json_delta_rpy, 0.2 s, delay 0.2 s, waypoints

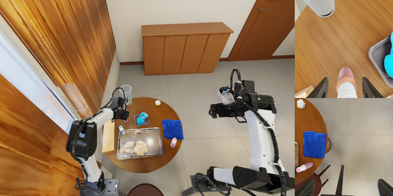R 272 -351 311, 46 2 -89, 3 -100 -1, 94. L 437 200 78, 46 -17 -87, -35 -94 0, 51. Camera -100 26 871, 66 0 -75, -3 -100 -3

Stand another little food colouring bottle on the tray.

{"right": {"position": {"x": 0.0, "y": 0.0, "z": 0.1}}, "left": {"position": {"x": -5.4, "y": -0.5, "z": -8.7}, "rotation": {"roll": 0.1, "pitch": 1.4, "yaw": 0.2}, "grip": 0.50}}
